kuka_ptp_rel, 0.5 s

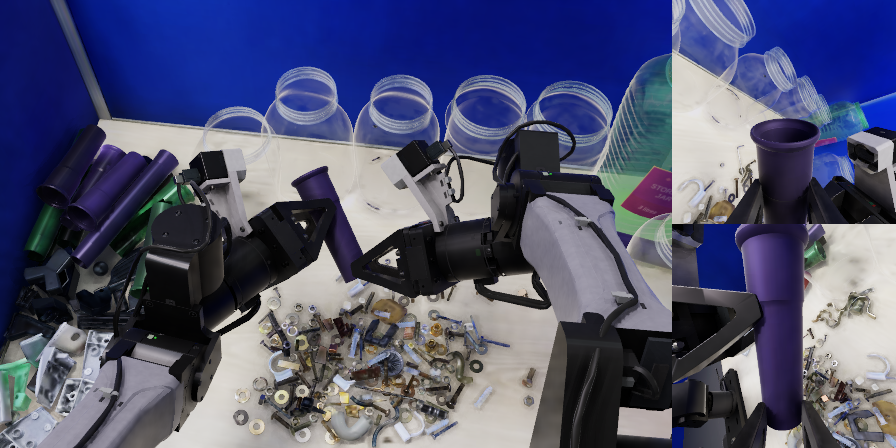R joints 3 91 61 -52 -59 -31, 278 0 158, 2 86 -50, 63 -40 -67, 26. L joints -6 57 19 24 26 -53, 316 62 182, 82 -53 -24, -10 -53 84, 31. Camera -86 -17 811, 53 8 -85, 14 -99 0

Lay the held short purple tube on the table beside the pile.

R: PTP_REL {A1 -0.41, A2 -0.37, A3 -0.35, A4 0.86, A5 0.42, A6 0.26}
R: GRIP(55.1)
L: PTP_REL {A1 -0.05, A2 -0.09, A3 -0.09, A4 -0.21, A5 0.35, A6 -0.47}
L: GRIP(0.0)
